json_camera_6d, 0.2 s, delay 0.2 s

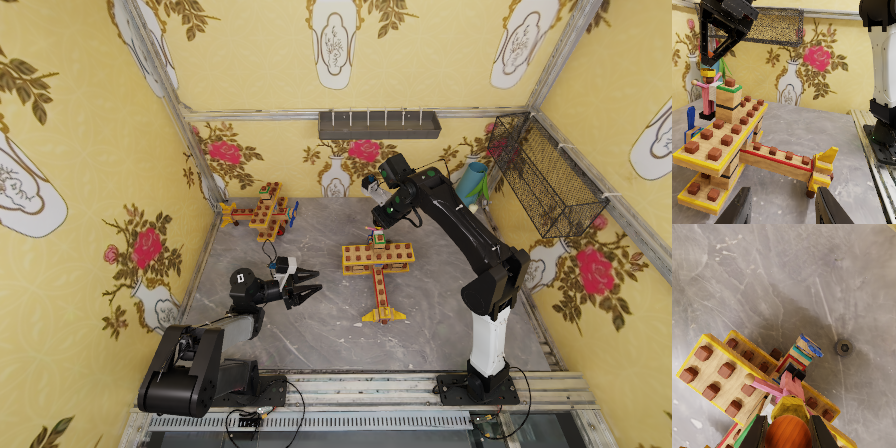R 129 -10 821, -26 33 91, 76 -50 40, 22. L -54 153 749, 97 -19 12, 22 69 -68, 37. Camera 882, -2 -65 -76
{"right": {"position": [0.129, -0.010, 0.821], "rotation": [-0.590, -0.799, 0.115, 0.763, -0.505, 0.404], "gripper": 0.022}, "left": {"position": [-0.054, 0.153, 0.749], "rotation": [-0.048, -0.693, -0.719, 0.223, 0.695, -0.684], "gripper": 0.037}}

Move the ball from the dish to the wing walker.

{"right": {"position": [0.128, -0.008, 0.824], "rotation": [-0.596, -0.796, 0.110, 0.757, -0.510, 0.409], "gripper": 0.000}, "left": {"position": [-0.054, 0.153, 0.749], "rotation": [-0.048, -0.693, -0.719, 0.222, 0.694, -0.685], "gripper": 0.036}}
